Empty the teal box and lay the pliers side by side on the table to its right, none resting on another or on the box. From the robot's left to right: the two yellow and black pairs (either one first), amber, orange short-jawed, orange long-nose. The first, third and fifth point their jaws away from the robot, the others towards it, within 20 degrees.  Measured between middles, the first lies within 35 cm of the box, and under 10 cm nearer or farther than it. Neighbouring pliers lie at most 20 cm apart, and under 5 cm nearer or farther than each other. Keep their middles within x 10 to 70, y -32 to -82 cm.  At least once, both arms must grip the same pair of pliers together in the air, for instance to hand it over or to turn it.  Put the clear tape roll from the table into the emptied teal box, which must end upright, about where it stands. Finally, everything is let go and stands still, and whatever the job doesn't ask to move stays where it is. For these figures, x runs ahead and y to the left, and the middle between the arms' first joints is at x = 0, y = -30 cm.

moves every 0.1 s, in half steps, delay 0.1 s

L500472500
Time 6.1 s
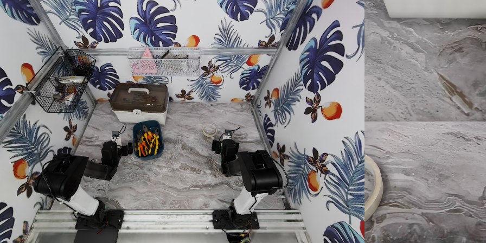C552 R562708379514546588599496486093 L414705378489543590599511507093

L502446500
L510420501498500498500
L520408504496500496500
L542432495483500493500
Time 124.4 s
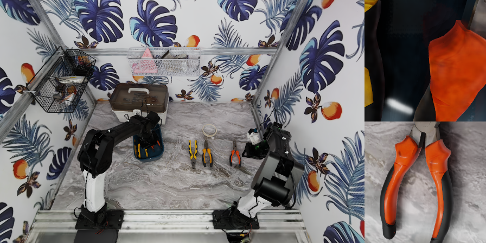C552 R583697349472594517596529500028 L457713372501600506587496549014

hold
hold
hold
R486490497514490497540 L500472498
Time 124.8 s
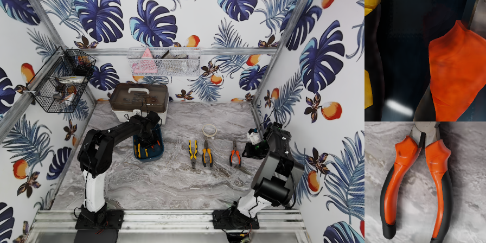C552 R583697349472594517596529500028 L457713372500600507587496549014

R473482494528480496540 L500444498
R459476489538470493540 L502420494500502498490
R455480485540466495526 L499410486500504496490
R455484489538464495516 L501420466499512490490
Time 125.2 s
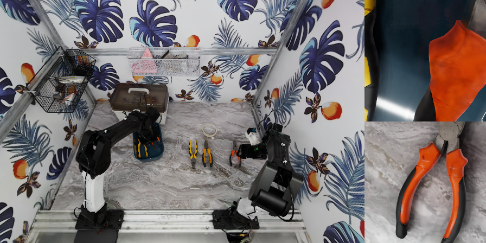C552 R579693348473592528596524512083 L458704374502599510587493549014

R455488491538462495500 L506432449501520482490
R455488493540462493500 L513448435502528474490
R453488494542462493500 L521464428502534468490
R455486493542462493500 L529474432505536461490
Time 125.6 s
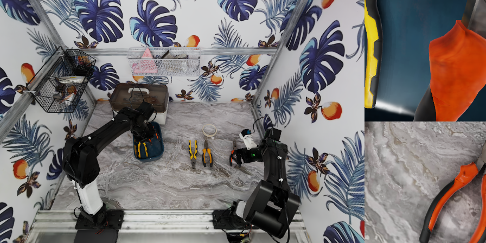C552 R572689346471586541593516532092 L458689368512598515589483541014

R456484495542462493500 L536476441509538457490
R456484495542462493500 L540474447511540455490
R454486496542460493500 L544468450514540453490
R453486494542460493500 L548466452516542451490
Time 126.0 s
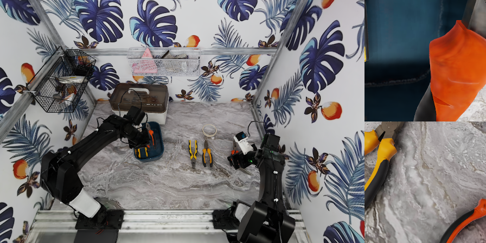C552 R566685344467577554587502550092 L459683357530594517590466527014

R454484496542462493500 L550464450516542451490
R453484494541462491500 L552462448516544451490
R453482494543462491500 L552460448516544449490
R455484493543462491500 L552458448516546449490
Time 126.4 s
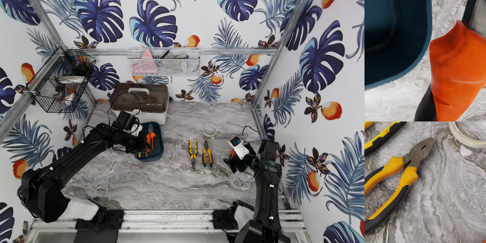C552 R559680343460566563576486563092 L462676348550585518585448509014

R456484495542462493500 L550454448516546447490
R456484495542462493500 L552450446518546446490
R456484495543464491500 L552448442518546444490
R455482493545464490500 L552446440520548444490
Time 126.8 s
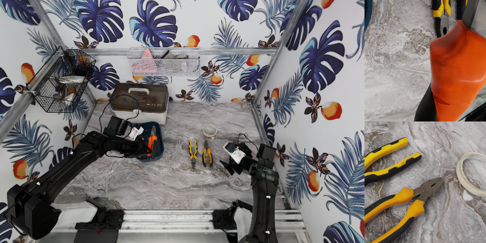C552 R553677342452555568565470570092 L465671341566574515575434494014

R455480491545464490500 L550444440520548444490
R457480493545466490500 L548442442520548444490
R457482493544466493500 L548440440520550442490
R457482493544466493500 L545438436522550442490
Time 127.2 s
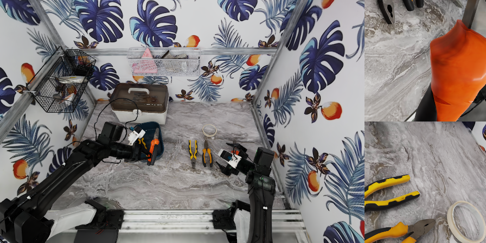C552 R546672340442540571548447570092 L469663331583556507556421476014

R458480495545466490500 L543436432522552442490
R457480493547468490500 L538442441518546450490
R459480493549470490500 L534448451517540457490
R461478493550470492500 L529462460511534465490
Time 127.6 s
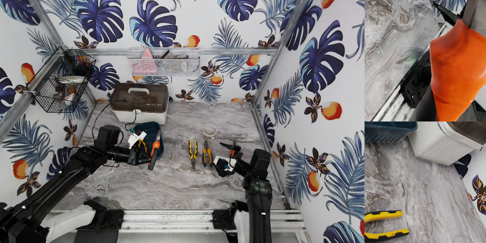C552 R539668338431528567534431563092 L473657325592538499535414462014

R461476495550472492500 L523472466508530471490
R461474495549472490500 L518480475504526478490
R461474493551472490500 L516486479503522482490
R463474495552474492500 L514490479501520484490
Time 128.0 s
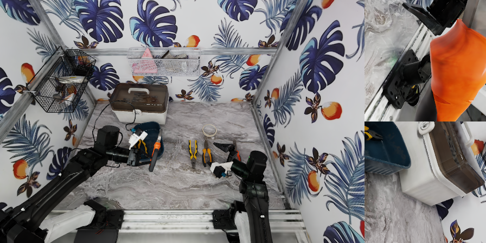C552 R533664337423517561524418552092 L474653323595531495526414457014

R463478495552476492500 L513494481501520486490
R463478495552476494500 L512494479501520488490
R465476495554478494500 L511494483501518488490
R466476497554480494500 L509496487501514492490
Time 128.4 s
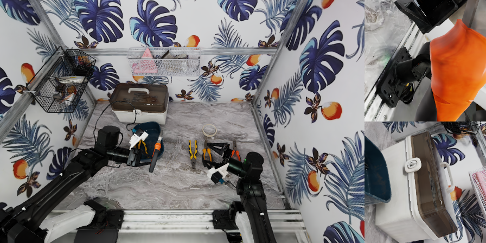C552 R525659334413504550513406531092 L475653321596528491522413456014

R465476495556480494500 L506498494502508494490
R465474495556480496500 L502498496502504496490
R467476494556482496500
R465476493558482498500
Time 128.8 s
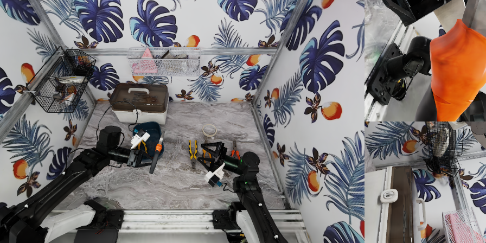C552 R519655333407496536508401508092 L476652320596525487516412455014

R465474491558484498500
R465474491558484500500
R467470489560486501500
R480474496546492502500
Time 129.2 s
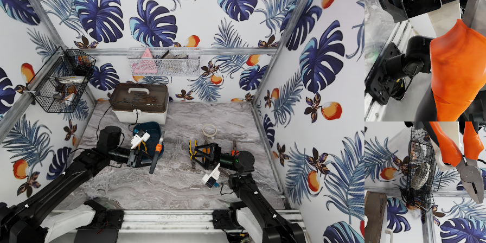C552 R512652331403490522507401486092 L476652320596524486516412454014

R484470497546494502500
R484468497544494503500
R480472498540492503500
R486484501528496504500
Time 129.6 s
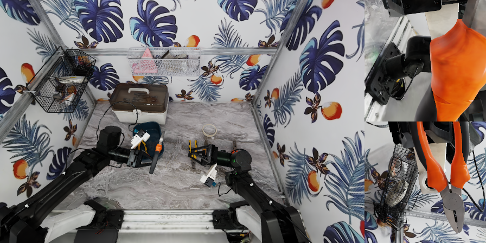C552 R508649329402487512509406467092 L476652320596524486516412454014

R490488503524500504500
R490488503524500504500
R488486503524498504500
R486486505522498502500
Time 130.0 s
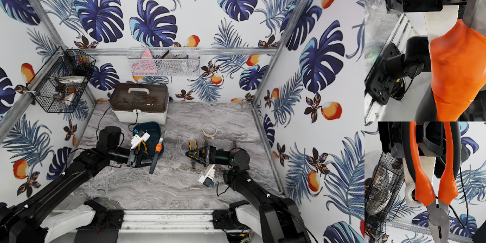C552 R506647328401485506511410457092 L476652320596524486516413454014

R486488505522498502500
R490492507518500503500
R495498510510502503500
R499502512504504504500
